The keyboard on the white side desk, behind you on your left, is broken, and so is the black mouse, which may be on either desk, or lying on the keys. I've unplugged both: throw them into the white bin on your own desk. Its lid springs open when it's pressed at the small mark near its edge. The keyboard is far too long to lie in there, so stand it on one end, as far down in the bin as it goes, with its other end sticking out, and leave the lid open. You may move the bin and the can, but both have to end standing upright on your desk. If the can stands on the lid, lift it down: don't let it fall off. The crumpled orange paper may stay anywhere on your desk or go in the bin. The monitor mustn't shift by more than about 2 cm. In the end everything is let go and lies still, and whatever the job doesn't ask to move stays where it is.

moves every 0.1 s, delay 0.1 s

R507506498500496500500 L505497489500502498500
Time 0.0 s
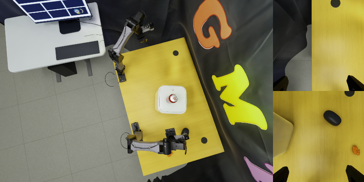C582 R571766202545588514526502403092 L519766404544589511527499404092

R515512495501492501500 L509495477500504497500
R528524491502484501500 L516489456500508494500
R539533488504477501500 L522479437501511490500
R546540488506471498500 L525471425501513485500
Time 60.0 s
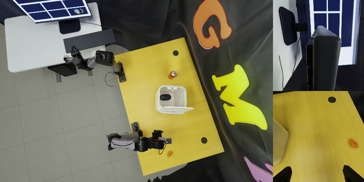C582 R551771197571571505507500400083 L362783387463503593502400504020

R501498501 L497507499502496493490
L497507499502496493490
L497507499502496494490
L497507499502496494490
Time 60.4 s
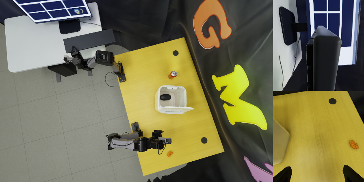C582 R551770198572569506507501400083 L362783387462503593502400504020

L498506499502496494490
L498504500502497494490
L498503500502497495490
L499503500502498495490
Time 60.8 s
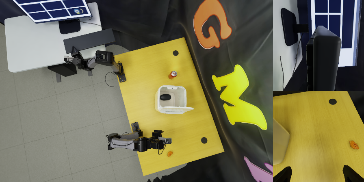C582 R551770198572569506508501400083 L361784387461503592501400504020

L499503500502498495490
L499503501502498495490
L499503501502498495490
L499503501502498495490
L499503501502498495490
L499503501502498495490
L499502500502498495490
L500502499502499496490
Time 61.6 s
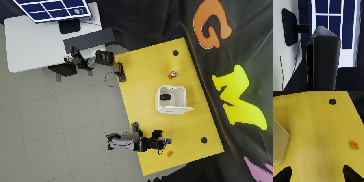C582 R551770198572569506507501400083 L361784387460503592500400504020

L500500499
hold
hold
hold
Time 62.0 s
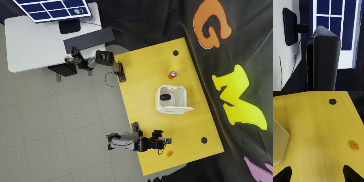C582 R551770198572569506507501400083 L361785387460503591497400502020

hold
hold
hold
hold
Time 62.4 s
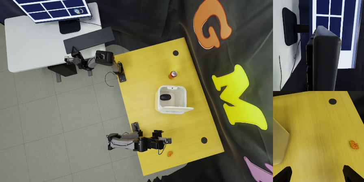C582 R551770198572569506507501400083 L361784387460503591497400502020

hold
hold
L511493504500502501490
L522486509500505503490
L542470518501510506490
